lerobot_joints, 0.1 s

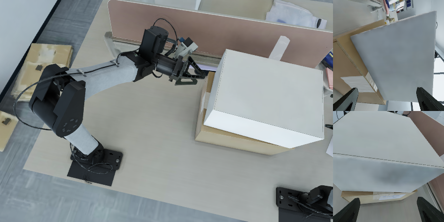R joints -18 84 76 -92 -63 -116, 251 -323 258, 20 88 -44, 97 -11 22, 90. L joints -27 99 65 3 66 -46, 302 73 217, -11 -97 -21, -28 -17 94, 89. Camera -36 107 749, 35 8 -93, 21 -98 0
{"right_j1.pos": -17.9, "right_j2.pos": 83.7, "right_j3.pos": 76.1, "right_j4.pos": -92.5, "right_j5.pos": -63.5, "right_j6.pos": -115.6, "right_grip.pos": 97, "left_j1.pos": -26.9, "left_j2.pos": 98.6, "left_j3.pos": 64.9, "left_j4.pos": 2.7, "left_j5.pos": 66.3, "left_j6.pos": -46.3, "left_grip.pos": 97}

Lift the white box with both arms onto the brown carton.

{"right_j1.pos": -17.8, "right_j2.pos": 84.4, "right_j3.pos": 76.8, "right_j4.pos": -93.1, "right_j5.pos": -64.3, "right_j6.pos": -116.0, "right_grip.pos": 98, "left_j1.pos": -26.8, "left_j2.pos": 98.2, "left_j3.pos": 65.2, "left_j4.pos": 2.4, "left_j5.pos": 65.6, "left_j6.pos": -46.3, "left_grip.pos": 98}
